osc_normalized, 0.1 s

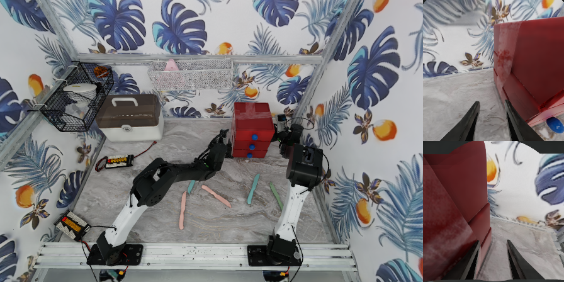R 601 -385 105, 91 35 -23, 36 -93 -1, 45. L 489 -128 123, 94 -27 -20, -28 -96 1, 44. Camera -120 -64 872, 63 0 -78, 0 -100 0

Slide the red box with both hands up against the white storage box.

[0.000, 0.000, 0.000, 0.000, 0.000, 0.000, 0.03, 0.001, -0.001, 0.004, 0.000, 0.000, 0.000, 0.03]
